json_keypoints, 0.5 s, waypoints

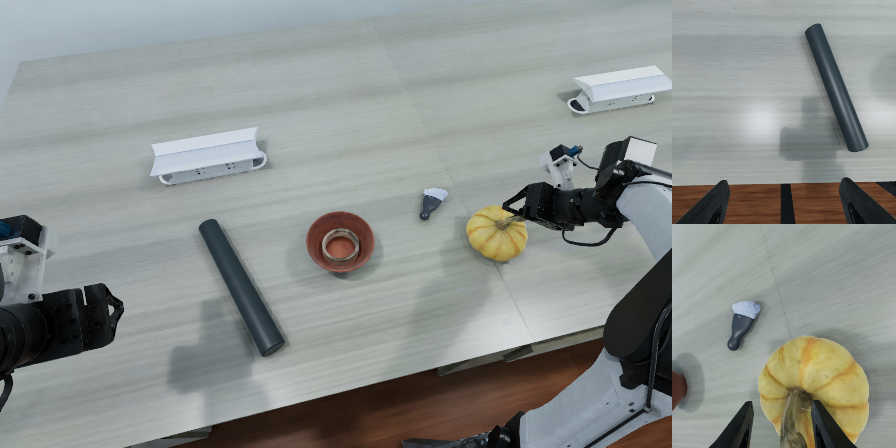R 395 -454 118, 55 26 -80, -25 -86 -45, 43. L 290 265 280, 44 -1 -90, 0 -100 1, 79. Camera 101 -12 701, 50 -12 -86, -23 -97 0
{"right": {"points": [329.6, -485.4, 213.4, 403.1, -426.9, 132.2, 387.2, -481.2, 103.6]}, "left": {"points": [236.5, 265.8, 387.5, 289.6, 215.3, 280.3, 289.5, 314.6, 279.4]}}

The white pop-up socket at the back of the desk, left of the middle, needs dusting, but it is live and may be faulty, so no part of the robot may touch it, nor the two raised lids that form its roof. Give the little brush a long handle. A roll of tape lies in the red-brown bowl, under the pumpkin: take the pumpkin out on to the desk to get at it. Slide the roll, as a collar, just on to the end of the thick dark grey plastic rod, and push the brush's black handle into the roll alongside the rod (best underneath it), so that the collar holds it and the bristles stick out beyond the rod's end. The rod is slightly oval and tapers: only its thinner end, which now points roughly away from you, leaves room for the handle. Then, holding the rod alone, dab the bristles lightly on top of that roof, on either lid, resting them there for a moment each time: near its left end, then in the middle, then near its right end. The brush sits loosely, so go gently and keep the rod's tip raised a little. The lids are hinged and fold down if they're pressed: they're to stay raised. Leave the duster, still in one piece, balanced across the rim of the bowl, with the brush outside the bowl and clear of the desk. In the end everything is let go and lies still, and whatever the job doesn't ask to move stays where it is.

{"right": {"points": [306.4, -476.7, 259.6, 381.7, -406.8, 183.0, 357.7, -483.1, 142.4]}, "left": {"points": [285.6, 200.1, 310.2, 358.4, 163.5, 209.4, 341.8, 260.4, 210.2]}}
